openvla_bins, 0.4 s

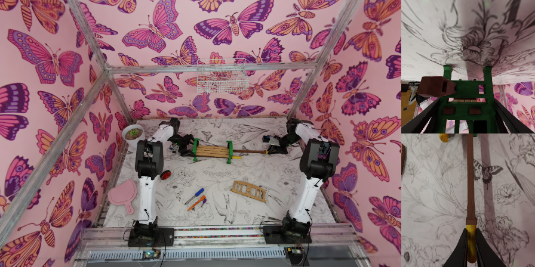R 400 106 972, -45 55 70, 9 -75 65, 14. L -36 96 988, 72 49 49, 10 -77 63, 80. Camera 887, -2 -64 -77

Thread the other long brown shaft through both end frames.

89 127 131 128 127 128 0 128 128 128 128 128 128 108
